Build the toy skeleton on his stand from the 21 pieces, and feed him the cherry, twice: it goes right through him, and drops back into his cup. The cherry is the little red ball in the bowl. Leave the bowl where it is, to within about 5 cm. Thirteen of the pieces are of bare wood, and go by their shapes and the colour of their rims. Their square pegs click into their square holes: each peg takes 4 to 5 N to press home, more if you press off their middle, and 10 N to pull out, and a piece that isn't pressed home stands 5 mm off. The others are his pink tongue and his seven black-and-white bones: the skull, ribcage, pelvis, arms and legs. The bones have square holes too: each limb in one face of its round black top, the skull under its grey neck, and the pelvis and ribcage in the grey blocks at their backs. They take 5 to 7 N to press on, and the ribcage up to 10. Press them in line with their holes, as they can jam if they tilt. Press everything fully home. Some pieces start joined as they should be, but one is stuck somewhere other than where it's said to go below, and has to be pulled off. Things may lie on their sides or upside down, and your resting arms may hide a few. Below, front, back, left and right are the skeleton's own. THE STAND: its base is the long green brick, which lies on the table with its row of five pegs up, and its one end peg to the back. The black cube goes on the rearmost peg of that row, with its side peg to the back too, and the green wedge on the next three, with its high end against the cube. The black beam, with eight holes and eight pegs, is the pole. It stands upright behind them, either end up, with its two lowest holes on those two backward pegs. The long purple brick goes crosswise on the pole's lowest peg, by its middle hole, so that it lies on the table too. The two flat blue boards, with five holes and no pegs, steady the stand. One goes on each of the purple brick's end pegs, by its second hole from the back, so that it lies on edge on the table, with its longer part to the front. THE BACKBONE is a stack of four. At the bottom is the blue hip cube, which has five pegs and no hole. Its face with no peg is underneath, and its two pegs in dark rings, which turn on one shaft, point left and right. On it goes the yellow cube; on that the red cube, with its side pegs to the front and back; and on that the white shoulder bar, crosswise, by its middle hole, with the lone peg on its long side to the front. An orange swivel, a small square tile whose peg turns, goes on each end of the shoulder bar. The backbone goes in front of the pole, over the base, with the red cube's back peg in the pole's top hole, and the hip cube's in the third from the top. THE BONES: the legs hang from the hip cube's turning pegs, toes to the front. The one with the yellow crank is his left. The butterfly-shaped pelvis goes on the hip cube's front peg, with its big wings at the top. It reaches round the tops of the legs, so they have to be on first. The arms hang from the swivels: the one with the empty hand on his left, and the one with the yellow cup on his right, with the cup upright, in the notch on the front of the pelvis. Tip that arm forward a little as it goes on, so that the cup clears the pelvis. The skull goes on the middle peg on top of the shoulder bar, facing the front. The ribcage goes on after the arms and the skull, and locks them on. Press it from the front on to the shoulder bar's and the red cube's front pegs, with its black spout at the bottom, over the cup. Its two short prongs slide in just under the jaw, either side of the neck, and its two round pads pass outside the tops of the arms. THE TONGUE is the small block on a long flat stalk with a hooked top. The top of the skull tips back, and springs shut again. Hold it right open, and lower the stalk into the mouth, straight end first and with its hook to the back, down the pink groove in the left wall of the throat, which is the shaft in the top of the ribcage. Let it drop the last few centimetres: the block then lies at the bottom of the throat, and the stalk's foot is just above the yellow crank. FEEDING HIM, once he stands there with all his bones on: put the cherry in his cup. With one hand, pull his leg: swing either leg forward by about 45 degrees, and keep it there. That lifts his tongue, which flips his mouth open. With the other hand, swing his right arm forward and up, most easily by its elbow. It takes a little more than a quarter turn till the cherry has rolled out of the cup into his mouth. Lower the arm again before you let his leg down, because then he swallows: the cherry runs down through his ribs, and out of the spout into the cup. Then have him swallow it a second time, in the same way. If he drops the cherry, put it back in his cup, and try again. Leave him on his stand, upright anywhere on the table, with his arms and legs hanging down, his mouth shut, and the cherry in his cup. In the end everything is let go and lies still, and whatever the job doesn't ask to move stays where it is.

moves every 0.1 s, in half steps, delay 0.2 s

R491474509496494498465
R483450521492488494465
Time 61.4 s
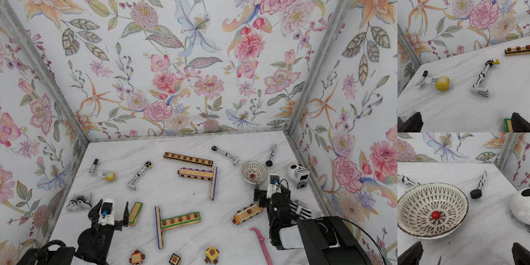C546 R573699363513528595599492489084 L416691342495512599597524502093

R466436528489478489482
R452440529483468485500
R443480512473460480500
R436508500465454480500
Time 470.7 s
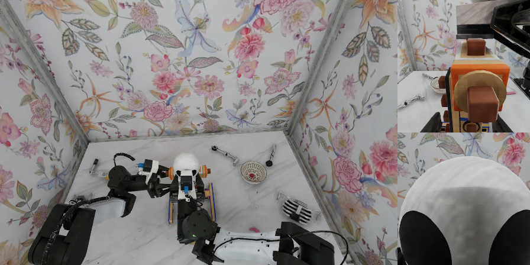C546 R491639345497479598600505504055 L481662348600497508508499400054

R502504498
R502504498
R502508498
R502510498500498498490
R502510498
R502508498
R502506500
R502506500
R502506498
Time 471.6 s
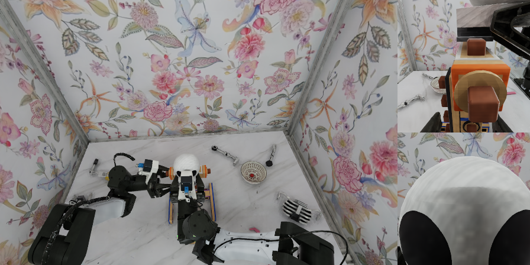C546 R491640345497479598600504504055 L481662348600497508508499400054

R500506498
R500506498
R502506498
R502506500
R502506500
R502506498
R500506498
R500506498
R502506498
R502506500
R502506500
R502506498
R500508500
R500510500498500498490
R500514500
R500518500498500496490
R500520502
R500522502
R502524502
R502520500
R502520500
R500520500496500494490
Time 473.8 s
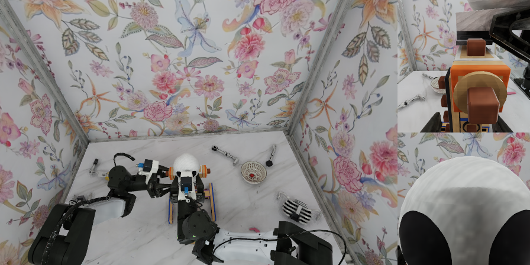C546 R491641345497479598600505504055 L481662348600497508508499400054

R500528502493500486490
R500538504489502477490
R500548504494504476490
R500558506498506476490
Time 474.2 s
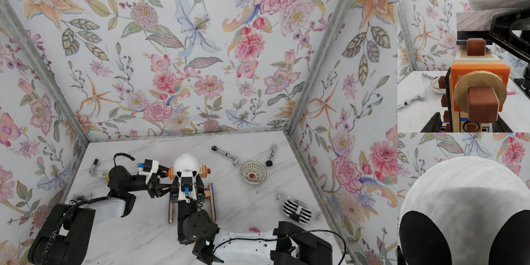C546 R491641345497478598600505505055 L481662348600497508508499400054

R498564506487506479490
R496570506473504480490
R500552502483502489490
R504534502496502498490
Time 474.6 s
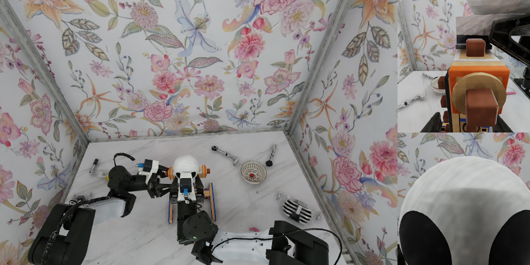C546 R490642345496479598600503504055 L481662348600497508508499400054

R504534502497504488490
R504534502491504477490
R502548504492504473490
R501562508496506472490
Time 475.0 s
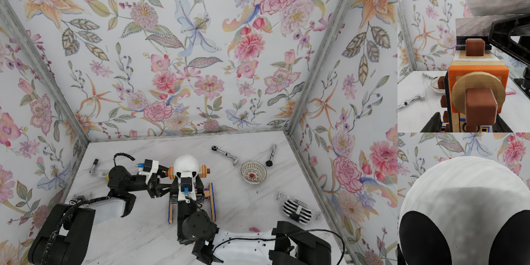C546 R490642345497479598600504504055 L481662348600497508508499400054

R502536502497502486490
R500510498496498498490
R500504498496498500490
R502498498498498502490
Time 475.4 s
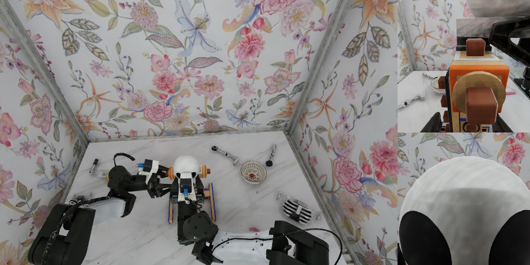C546 R491642345497478597600503504055 L481662348600497508508499400054

hold
hold
hold
hold
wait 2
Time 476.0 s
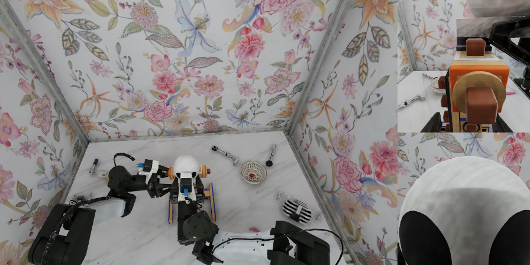C546 R491642345496478598600503504055 L481662348600497508508499400054

hold
hold
hold
hold
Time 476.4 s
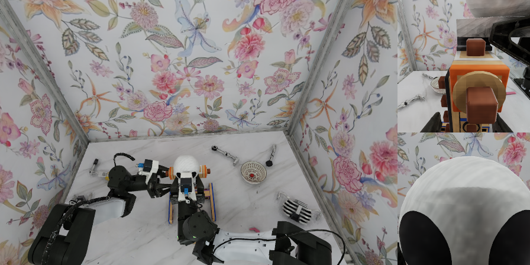C546 R491642345496479598600503505055 L481662348600497508508499400054

R500500500500500500516
R500502500502500500516
R500502500502500500514
hold
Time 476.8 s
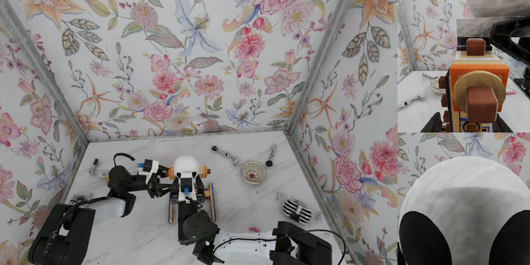C546 R491642345496479598600503505069 L481662348600497508508499400054

R500504470
R500508442
R503512418500500498500
R510508410500500498500
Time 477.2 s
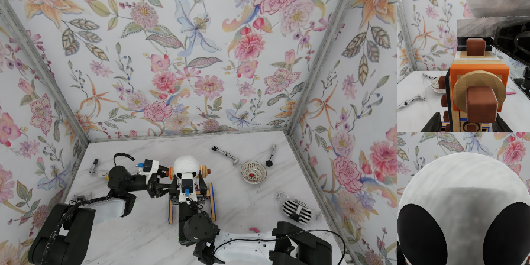C546 R491643341495478598600503506069 L481662348600497508508499400054

R538506430497494492466
R563502450495486486466
R575512483489484487483
R562528506485482489500
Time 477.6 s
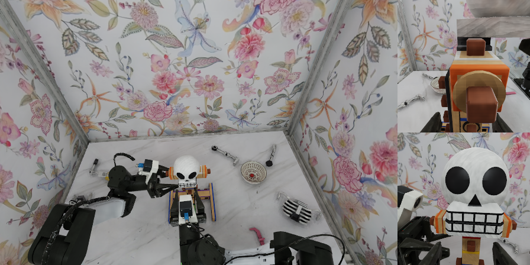C546 R497645328487480597599498512036 L481662348600497508508499400054

R534564528477484485500
R525592544469490482500
R514588537471492484500
R518584539466496492500
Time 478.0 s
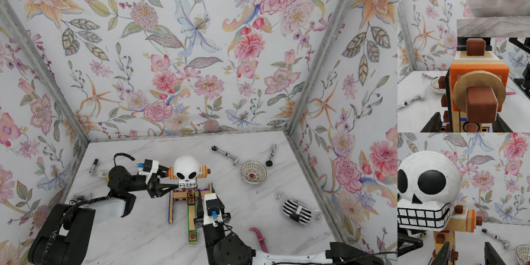C546 R506648331483487598599499517036 L481662348600497508508499400054

R525582542464500496500
R531572544464504500500
R537566544462510506500
R539558545461514512500
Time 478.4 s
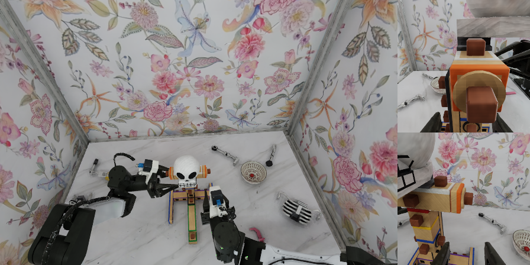C546 R513662339484506599599498516036 L481662348600497508508499400054

R528536536469512514500
R532532536469516516500
R536534540467520518500
R545534547463528520500
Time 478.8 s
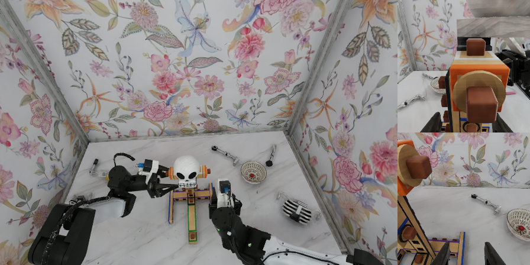C546 R518669343490521597599504510036 L481662348600497508508499400054

R545538547461530520500
R544538541459530517500
R544536539459532517500
R542532539461534518500
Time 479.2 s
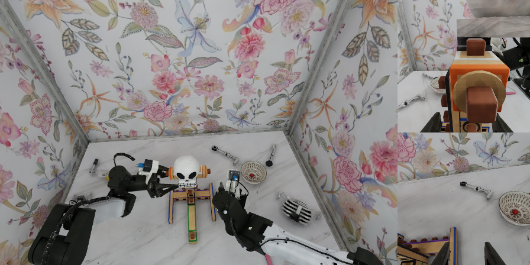C546 R526675351502539592599514493036 L481662348600497508508499400054

R542530539461534518500
R540526541461536518500
R537524542461536516500
R531520554461536516500
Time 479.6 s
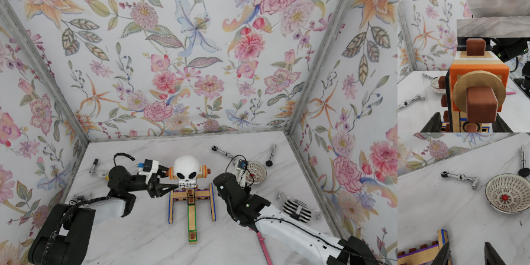C546 R533679357513557581594520472036 L481662348600497508508499400054

R528522560459534513500
R524526568461530510500
R518528569463524508500
R514530559466518504500
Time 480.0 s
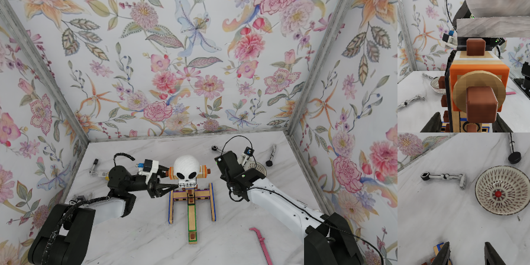C546 R537680369520572567585521451036 L481662348600497508508499400054

R510536559470512500500
R510542561470508496500
R510546567472504494500
R510556565472500492500
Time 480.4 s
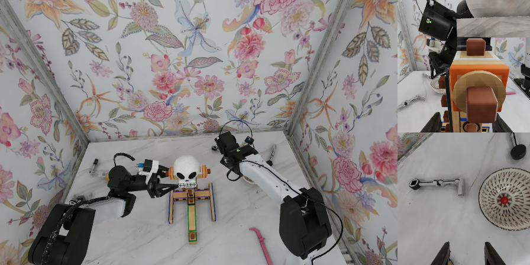C546 R537684381522581554580517442036 L481662348600497508508499400054

R513562553473496490500
R513560543475494488500
R512554533477492489500
R512546525481490487500
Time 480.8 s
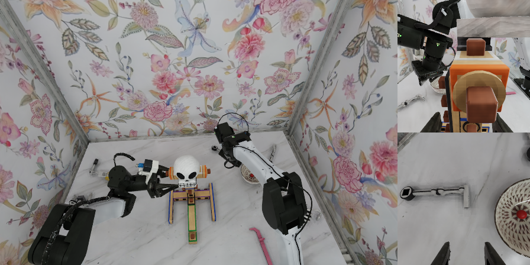C546 R538693392524586545578510439036 L481662348600497508508499400054

R513542517483490487500
R513538511485492487500
R511534509487492489500
R513530509487494489500
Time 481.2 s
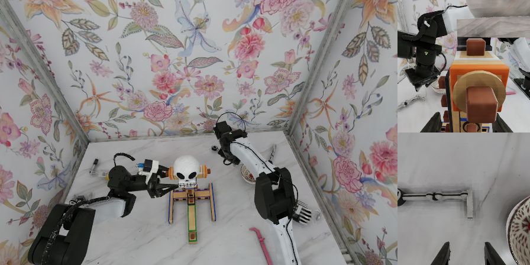C546 R538698396525588540580505440036 L481662348600497508508499400054

R514526507489494489500
R514526507489494489500
R514530503489494489500
R514530505489494489500
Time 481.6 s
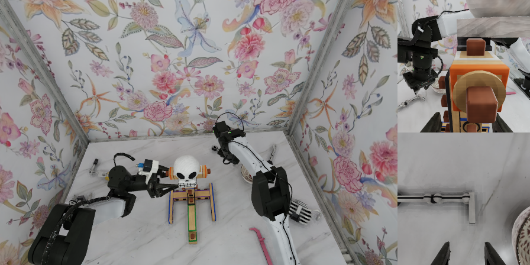C546 R538701397525589537581501442036 L481662348600497508508499400054

R514526503491494491500
R514518501493496492500
R512514501495496492500
R512512501495496492500
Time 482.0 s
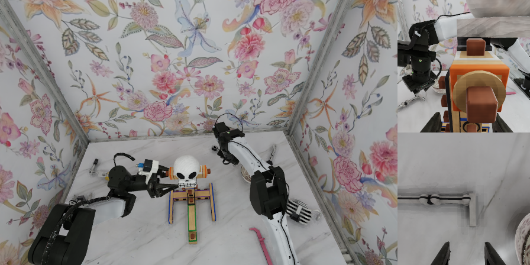C546 R538703398526590536582499443036 L481662348600497508508499400054

R512512501495496492500
R512512501495496492500
R512512499495498492500
R512512499495498492500
R512512501494498494500
R510510501496498494500
R510508503496498494500
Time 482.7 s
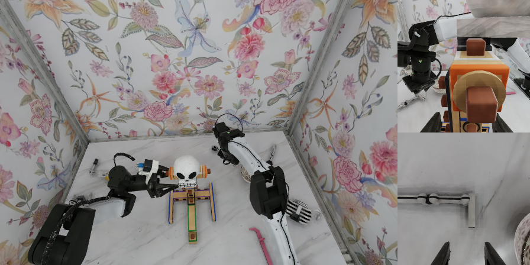C546 R538703397526590535582498443036 L481662348600497508508499400054

R510508501496498494500
R510508501496498494500
R510510501496498494500
R510510501496500494500
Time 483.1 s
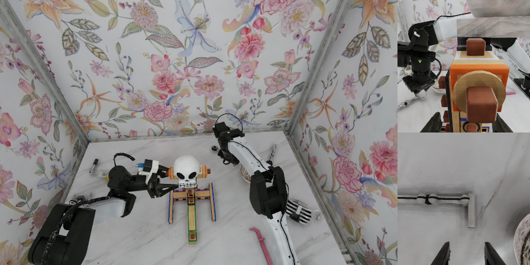C546 R538703398526590535582498444036 L481662348600497508508499400054

R510510501496500494500
R510508501498500494500
R510508501498500494500
R510508501498500494500
R516524505499500492500
R521536509499498490500
R523540511499498490500
R525546510497500490500
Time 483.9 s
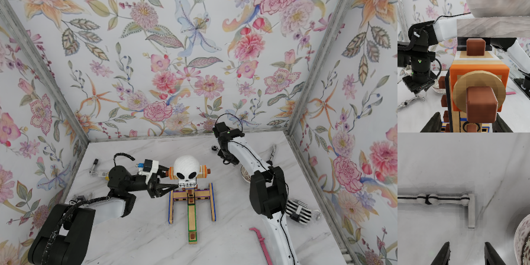C546 R538704398526590535583498444036 L481662348600497508508499400054

R523544511499500490500
R519544509499500490500
R520542507497498490500
R518536507497498490500
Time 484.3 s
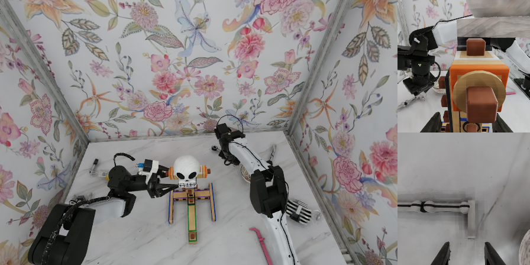C546 R540708400526590535582498443036 L481662348600497508508499400054

R520536505497500492500
R520534505497500492500
R520532505499500492500
R518530503497498492500
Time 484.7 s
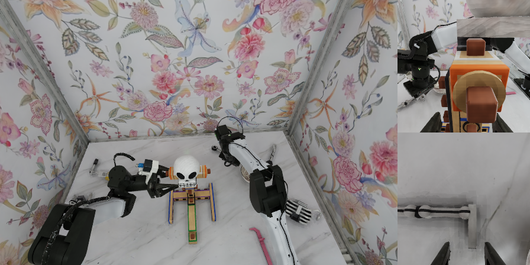C546 R541710401526590535582498443036 L481662348600497508508499400054

R516528499497498492500
R514524499497498492500
R512524499497500492500
R512520499497500492500
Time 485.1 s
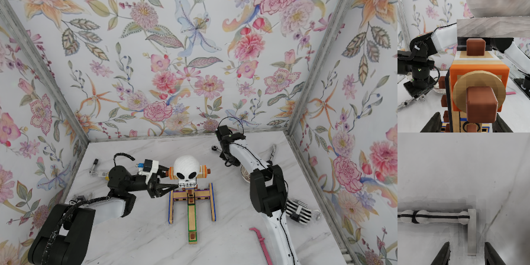C546 R541711401527590536583498444036 L481662348600497508508499400054

R512520499497500492500
R512520499497500492500
R512518499497500492500
R512518499497500492500
R510516499499500492500
R510508501498500494500
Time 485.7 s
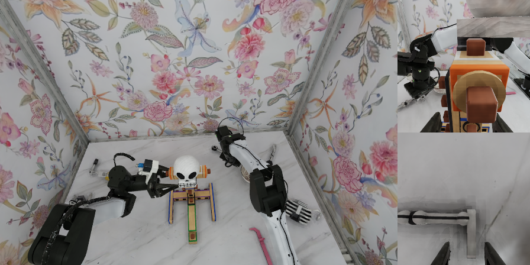C546 R542713401527590535583497444036 L481662348600497508508499400054

R510508501498500494500
R510508501498500494500
R510508501498500494500
R510508501498500494500
R510506501498500494500
R508506500
R506500500
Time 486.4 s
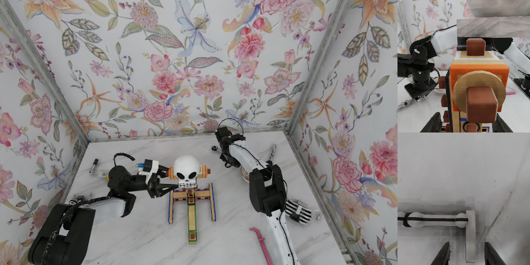C546 R542714401528590534582495444036 L481662348600497508508499400054

R504496502
R504496500
R504496500
R504496502
R504496500
R504496500
R504496500
R504496500
R504496500
R502496500
R502496500
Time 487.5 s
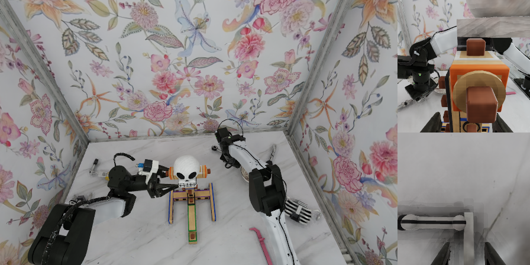C546 R543714401529589534582494444036 L481662348600497508508499400054

R502496500
R502496500
hold
R500496500
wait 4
R498496502502500500465
R498496502502498500465
R498496502502500500487
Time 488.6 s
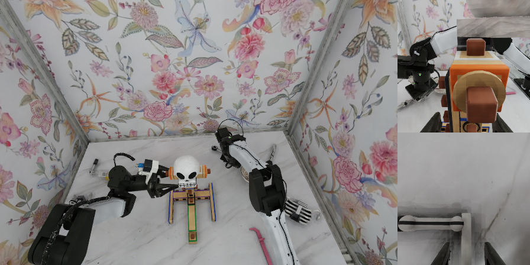C546 R543714401530589534582494444011 L481662348600497508508499400054

R498496502502500500493
R498496502502500500493
R498496502502500500493
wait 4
R500478500 L490504529500492500517
R500460500 L478506557498482498517
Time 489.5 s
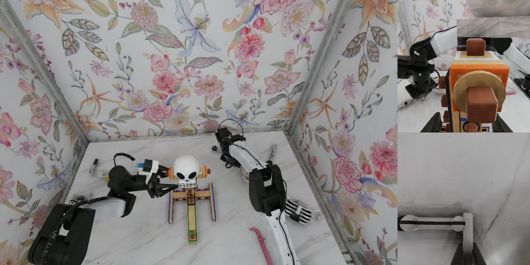C546 R543714401530589534582494444008 L481662348600497508508499400054

R500442500 L469508584496474496509
R498446502 L475510573496476496500
R482448495499498512493 L477510575496474496500
R465452484497494520493 L477506579496470494500
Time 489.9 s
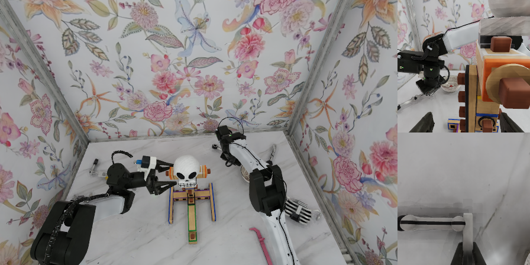C546 R543709402530589536582495444008 L477663356598496517517498401070

R455450481496494526493 L475504585497468492500
R435448480496492536493 L468508594495460492500
R419440479499490544493 L464506596493458490500
R421442481501492542493 L469500582497462490500
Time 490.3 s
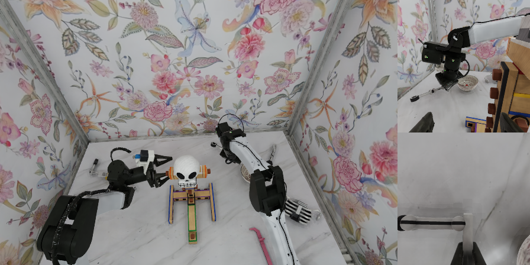C546 R540707400524591533583498445008 L474664367595494530530496405070

R413442475499490546493 L465502586497460490500
R408448470497490550493 L460504590497458490500
R418458471495490544493 L463502580497464490500
R412456466495490548493 L461500580501466488500
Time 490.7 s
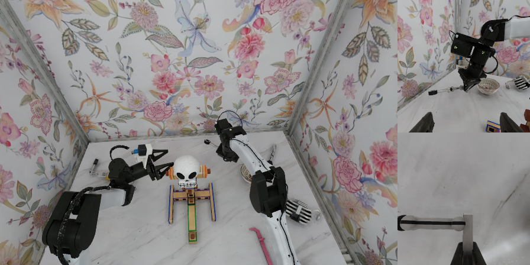C546 R530701398504595532585514449009 L470665380587491549549492413070

R402452464495488552493 L459500580503466488500
R418454469497490544493 L468500564505474490500
R410444468497488548493 L479492543509484489500
R406440464497486552493 L492484528513492487500
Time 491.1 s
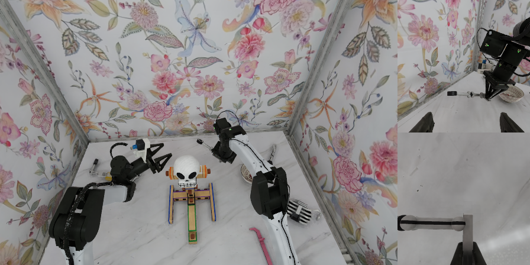C546 R520699394487595528583526451009 L465667390578489561560489421070

R420446469497488546493 L497480518515496489500
R414440463495486548493 L497482512512498493500
R412436462495484550493 L500480506510498495500
R420440463495486546493 L500480504510498497500
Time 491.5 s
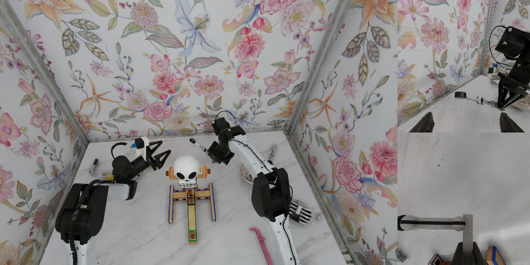C546 R513695390472593525581537453009 L465668392577485563561488422070

R426438461495486544493 L500484504508498497500
R432438464497486542493 L500488504508498497500
R436440466498486538493 L500488504506498496500
R442442468498488536493 L502488504506500496500
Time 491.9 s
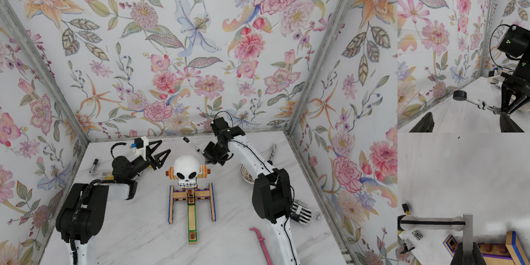C546 R505691386457588520576547455009 L464667392576484563562489422070

R446444471498488532493 L502490504506500498500
R454448471498490530493 L502490504506500498500
R458450473500490528493 L502490504506500498500
R460450473500490526492 L502490504506500498500
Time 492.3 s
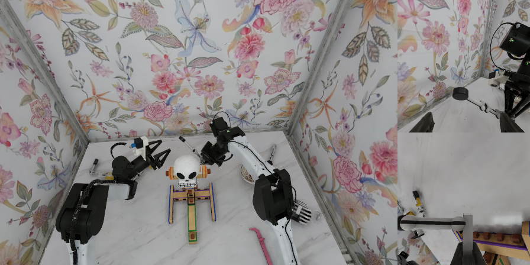C546 R500689383449584517573553456009 L464666392576484563562488422070

R459448475500490526493 L502490504506500498500
R459448477500490526493 L502490504506500498500
R465452478501490524493 L502490504506500498500
R469456480501492520493 L502492502506500498500
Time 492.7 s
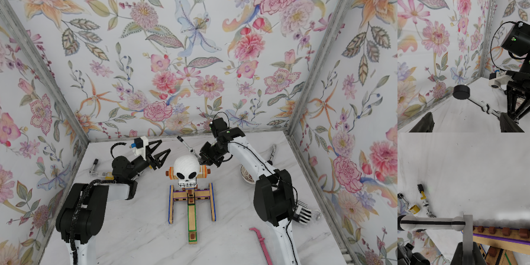C546 R498687382444582515571556457009 L464666393576484563562489422070

R473458482501492518493
R475460484501494516493
R475460484503494516493
R475460484503494516492
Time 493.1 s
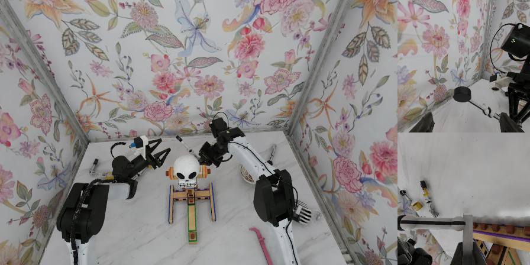C546 R497687381443581514570557457009 L464665393576482562562490422070

R475460484503494516492
R477460485503494516493
R477460485503492516492
R477460485501492516492
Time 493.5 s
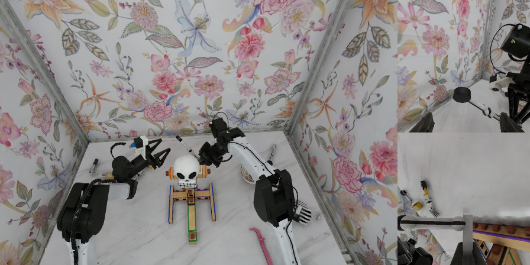C546 R497687381443581515570557457009 L464665393576482562562490422070

R477460485501492516492
R477460485503494514493
R477460485503494514493
R477460485503494514492
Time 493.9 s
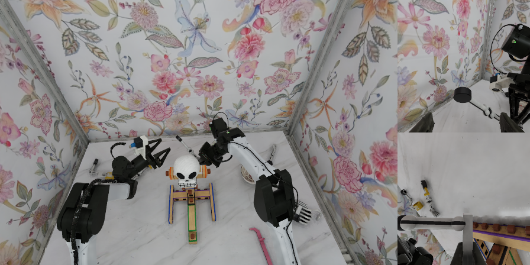C546 R497687381442580514570557457009 L464665393576481562562490422070

R479460487503494514493
R479460487503494514493
R479460487503494514493
R479460487503494514493
R479460487503494514493
R481464487501494514493
R485474491501496510493
R490492495500496506493
R496502498
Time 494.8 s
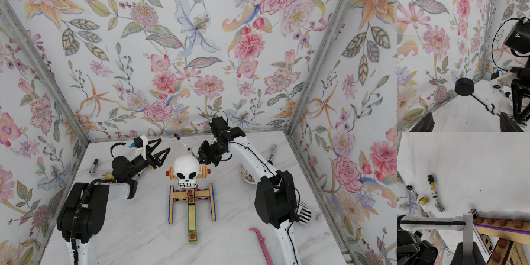C546 R495681380438577514568562460009 L464665393576481562562490422070

R496504498
R498504500
R498504500
R498504500
